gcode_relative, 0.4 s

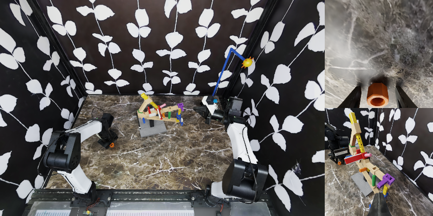R 367 -230 297, 48 86 -19, 88 -46 12, 0. L 297 269 15, 1 -1 -100, 83 -55 1, 50. Camera -118 -48 892, 64 -1 -77, 0 -100 1

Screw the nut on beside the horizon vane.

T2 G91 G1 X0.6 Y0.7 Z0.1 A0.0 B-0.2 C0.2 S0.0
